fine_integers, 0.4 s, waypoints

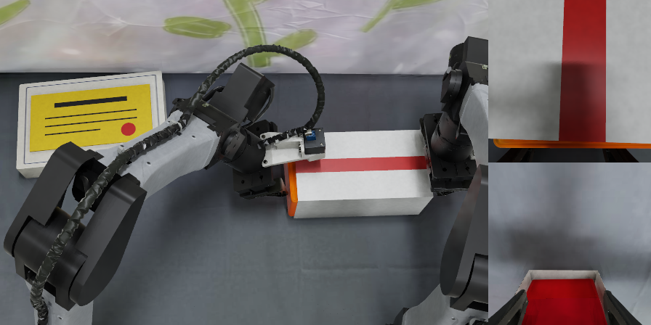R 285 -320 73, -1 -8 -100, -100 1 1, 74. L 298 -76 48, 1 -52 -85, -100 -1 0, 64. Camera -61 -6 954, 39 -2 -92, -4 -100 0
28503,-31971,7325,21653,-21848,779,7444,29760,-7580,4793,19235,-18999,5436,6396

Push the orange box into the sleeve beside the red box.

28519,-31975,7319,21646,-21854,790,7463,29264,-7077,3724,19449,-19202,5031,6426
